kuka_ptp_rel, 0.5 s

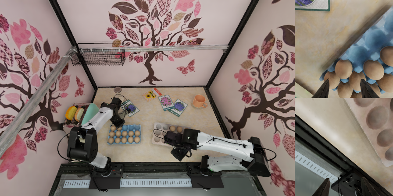R joints 68 70 53 -73 0 24, 67 -138 124, 0 0 -100, 70 -71 0, 49. L joints -10 88 62 -55 1 36, 285 253 97, 14 -2 -99, -72 -69 -9, 50. Camera -131 43 888, 64 0 -77, -1 -100 -1

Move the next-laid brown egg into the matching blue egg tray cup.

R: GRIP(49.2)
L: PTP_REL {A1 -13.22, A2 7.12, A3 7.82, A4 -2.83, A5 -0.05, A6 -7.53}
L: GRIP(49.1)
